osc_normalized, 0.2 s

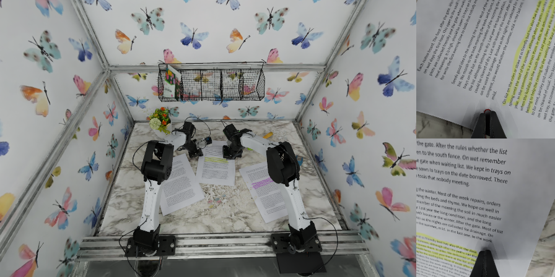R 431 -57 15, 12 19 -97, 0 -98 -19, 3. L 462 100 16, 11 -48 -87, -98 -22 0, 7. Camera -122 73 873, 63 -2 -77, -2 -100 0

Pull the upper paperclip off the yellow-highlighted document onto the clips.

[0.000, 0.002, 0.000, 0.000, 0.000, 0.000, 0.95, 0.015, 0.062, 0.001, 0.000, 0.000, 0.000, 1.00]
